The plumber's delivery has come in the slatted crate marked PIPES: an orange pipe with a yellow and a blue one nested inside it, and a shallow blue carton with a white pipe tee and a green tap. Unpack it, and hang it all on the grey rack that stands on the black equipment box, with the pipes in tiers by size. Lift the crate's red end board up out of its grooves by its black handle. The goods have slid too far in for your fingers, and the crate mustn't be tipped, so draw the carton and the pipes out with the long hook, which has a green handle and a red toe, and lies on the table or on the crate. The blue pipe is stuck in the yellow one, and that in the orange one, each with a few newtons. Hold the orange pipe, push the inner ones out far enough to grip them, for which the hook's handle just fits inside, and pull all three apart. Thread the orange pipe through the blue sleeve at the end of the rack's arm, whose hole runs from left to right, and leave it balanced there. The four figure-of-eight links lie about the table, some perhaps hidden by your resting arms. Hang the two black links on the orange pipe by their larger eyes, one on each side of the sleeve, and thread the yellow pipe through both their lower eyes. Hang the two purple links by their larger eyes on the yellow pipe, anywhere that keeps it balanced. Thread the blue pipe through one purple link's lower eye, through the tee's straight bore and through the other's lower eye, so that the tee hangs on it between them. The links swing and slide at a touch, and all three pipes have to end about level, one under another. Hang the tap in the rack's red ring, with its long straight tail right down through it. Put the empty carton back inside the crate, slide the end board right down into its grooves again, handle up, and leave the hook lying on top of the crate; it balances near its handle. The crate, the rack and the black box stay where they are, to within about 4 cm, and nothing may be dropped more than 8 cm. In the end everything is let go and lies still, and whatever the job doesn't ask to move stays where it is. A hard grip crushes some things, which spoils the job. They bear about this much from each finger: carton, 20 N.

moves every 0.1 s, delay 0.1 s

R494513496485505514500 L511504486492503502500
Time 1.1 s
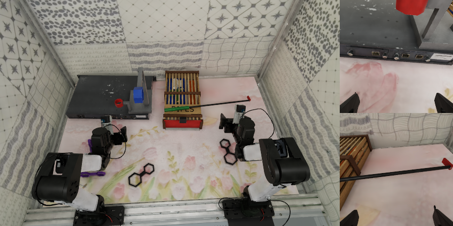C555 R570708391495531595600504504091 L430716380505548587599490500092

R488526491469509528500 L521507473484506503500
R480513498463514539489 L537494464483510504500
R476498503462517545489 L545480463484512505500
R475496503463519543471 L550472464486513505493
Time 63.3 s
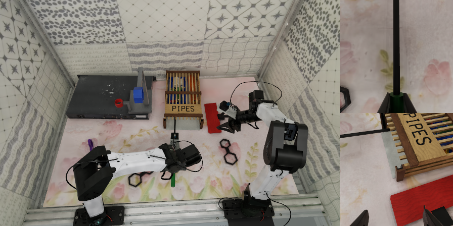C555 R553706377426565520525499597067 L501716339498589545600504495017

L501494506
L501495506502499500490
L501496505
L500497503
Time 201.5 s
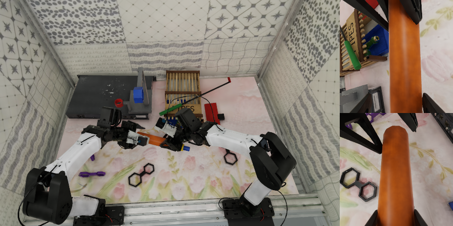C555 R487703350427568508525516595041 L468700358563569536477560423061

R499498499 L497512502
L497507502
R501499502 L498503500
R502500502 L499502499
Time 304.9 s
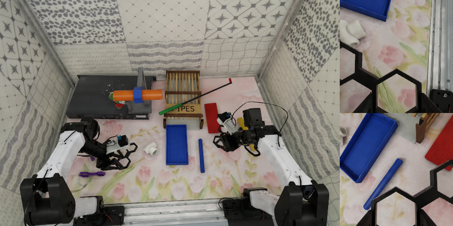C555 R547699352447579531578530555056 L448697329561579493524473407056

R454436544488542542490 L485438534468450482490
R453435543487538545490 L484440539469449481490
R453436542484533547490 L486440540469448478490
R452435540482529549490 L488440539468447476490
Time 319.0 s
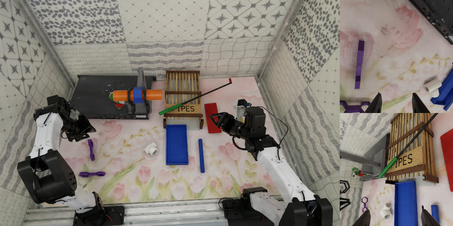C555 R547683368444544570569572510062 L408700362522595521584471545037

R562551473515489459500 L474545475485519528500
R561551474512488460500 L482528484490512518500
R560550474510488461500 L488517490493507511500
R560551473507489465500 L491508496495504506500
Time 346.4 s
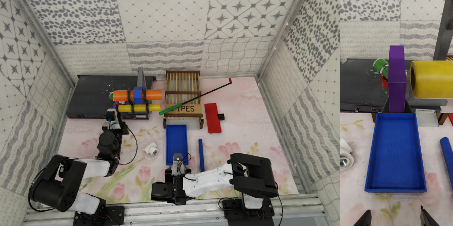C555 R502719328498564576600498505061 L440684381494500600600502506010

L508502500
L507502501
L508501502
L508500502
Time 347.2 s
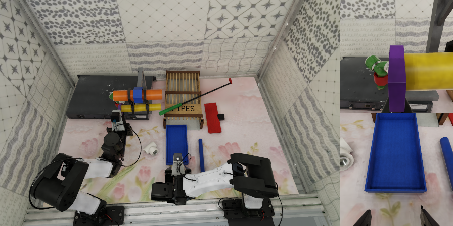C555 R502719328498565576600498505061 L444686380494502600600502506010

L501497504
L501497503
L500499502
hold
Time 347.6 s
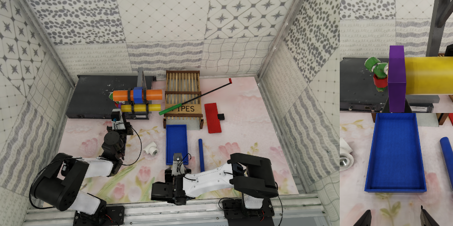C555 R502719328498565576600498505061 L444685381494502600600502506010

hold
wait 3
L504498500501501499491
L508497499
L513498499
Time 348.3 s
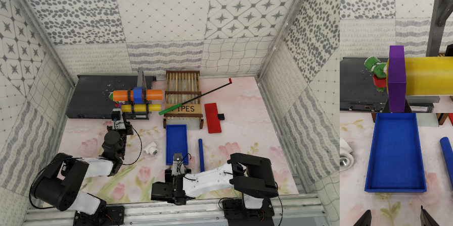C555 R502719328498565576600498505061 L445685382494502600600503506010

L515499499
L513501500
L508500500
L506499500
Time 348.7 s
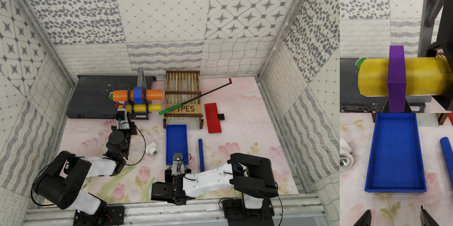C555 R502719328498565576600498505061 L450685382496502600600503504010

L506499499501500499491
L508500499
L509500499
L507498500
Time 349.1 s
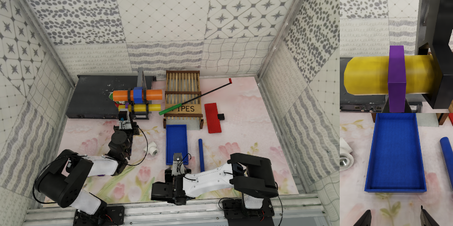C555 R502719328498565576600498505061 L452686382496503600600503504010

L503497500
L500498500
L500498500
L500498500
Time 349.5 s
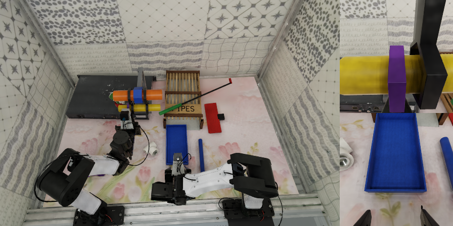C555 R502719328498565576600498505061 L453686382496503600600503504010

L500498500
L500498500
L500498499
L500498499
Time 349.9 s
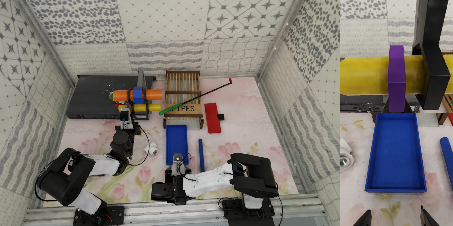C555 R502719328498565576600498505061 L453685382496502600600502504010

hold
hold
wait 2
R498500500 L500501499500500500515
R496500500500500501500 L500501499500500500515
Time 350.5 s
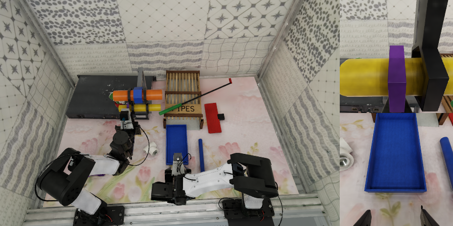C555 R502719328498565576600498505061 L453685382496501600600502504011

R496507504 L500501500500500500513
R496513507
R497517509 L500502500
R498516505 L500502500
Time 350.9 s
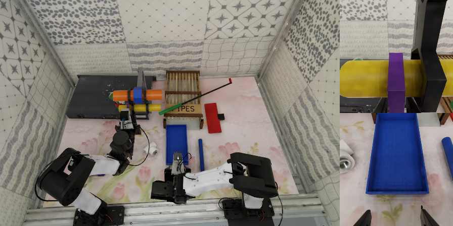C555 R502720330497564577600500504061 L453684382496501600600502504023

R498516504 L500502500
R498515503 L500502500
R500516503 L500502500
R500517503499500497500 L500502500
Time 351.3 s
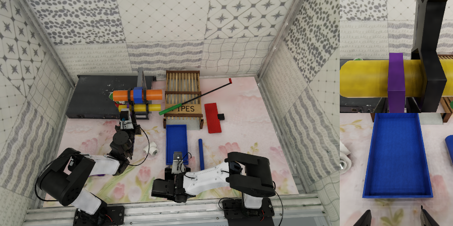C555 R502722331497564577600501504061 L453684382496501600600502504023

R500517503 L500502500
R500516503 L500502500
R500514503 L500502500
R500511501 L500502500
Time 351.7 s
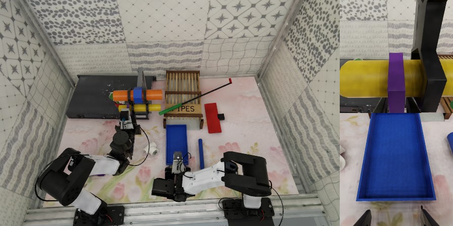C555 R502725333498564577600500503061 L453684382496501600600502504023

R500510500
R500509499
R500508499
R501508499
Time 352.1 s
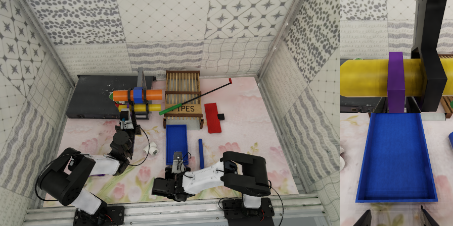C555 R502726333497564577600500503061 L453685382496501600600502504023

R501508500
R501507499
R500504500
hold
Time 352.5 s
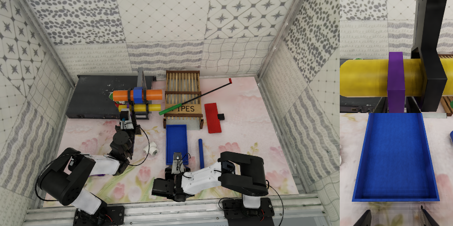C555 R502728333498565576600498504061 L453685382496501600600502504023

hold
hold
hold
R500500503 L498501493
R500500506 L496501486500498500500
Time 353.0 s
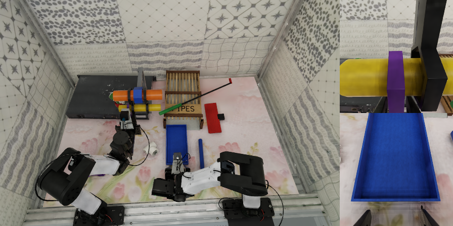C555 R502728333498565576600498504061 L453685382496501600600502504023

R497500514500503499500 L494510473496497501500
R495500520500505499500 L492513464493496502500
R491498529500504500500 L480526449483493500500
R488495535 L469541439472490498500
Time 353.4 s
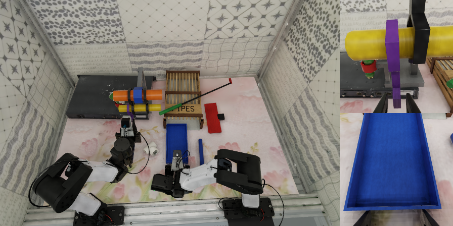C555 R503729338502565576600496500061 L453690373495508600600505504023

R490493541501499502500 L453545434462482489500
R491493544501497502500 L441548434454475483500
R493493545501496502500 L440547439450470477505
R493493546501495502500 L442536439449466470505
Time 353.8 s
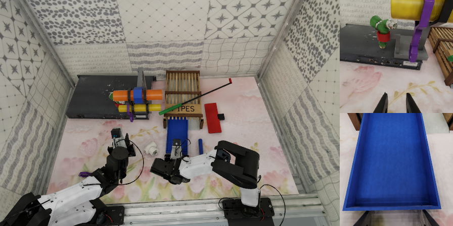C555 R503729350505565576600496497061 L446696358490532594599495513024

R493492546501495502500 L443526440451459464510
R492492546501495503500 L447523439452455461508
R491491546501495503500 L453526440454452463505
R491492546501495503500 L462529442457454467500
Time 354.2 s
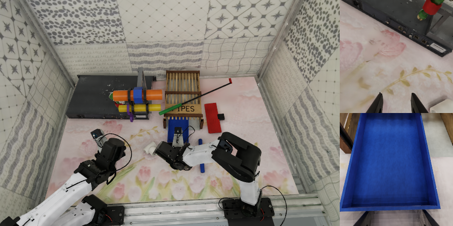C555 R506729366506566575600494497061 L429700347477572565579474556036

R491491547502495503500 L470530447461457471500
R492491548502496503500 L473525454465458473500
R493491545503497504500 L475517462471457476500
R494492542502498503500 L476511468475457478500
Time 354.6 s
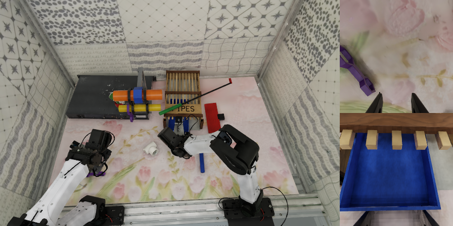C555 R507729378505567574600494498061 L418710335478593528543483589036

R493492533502498503500 L480509473478462481500
R491491528503498504500 L482507476481467484500
R493495517502498503500 L493502482488480489500
R493496511502498503500 L500498487493489493500
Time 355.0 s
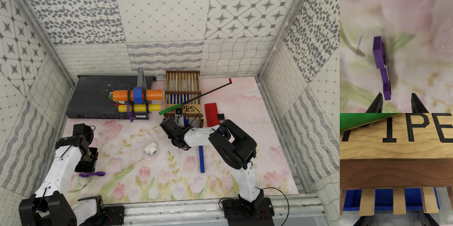C555 R507728388505566575600495498061 L408715328490600500500500600036

R492496507501498502500 L505495491497496496500
R492496506501499502500 L504494494498497497500
R492496505501499503500 L503494495498498498500
R493496505501499503500 L502494495498498498500
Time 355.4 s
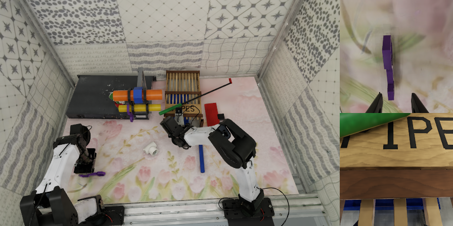C555 R507728389504566575600495499061 L409715327493600498498501600036

R494496504 L502496495
R495496503 L501498496
R496496503 L500499497
R498496502
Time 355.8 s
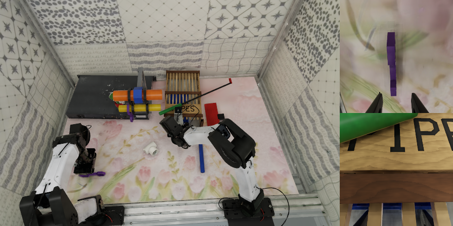C555 R506728389503566575600497499061 L410714326494600497497503600036

R499497502
R499497501
R500498501
hold
